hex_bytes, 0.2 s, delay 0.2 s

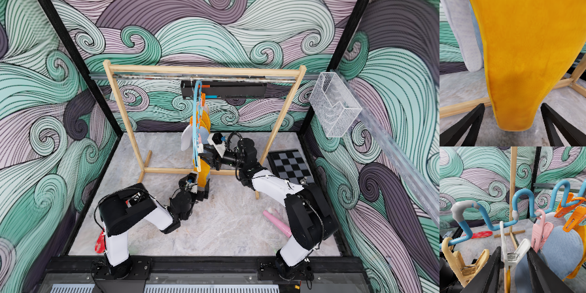R -75 584 481, -95 1 31, 31 -3 95, 37. L -99 765 467, 28 12 95, 96 4 -28, 88. Camera 877, 0 76 65, 100 1 0

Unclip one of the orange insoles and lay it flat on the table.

8047FF7FF80080080097B8017FC7FB800800800092
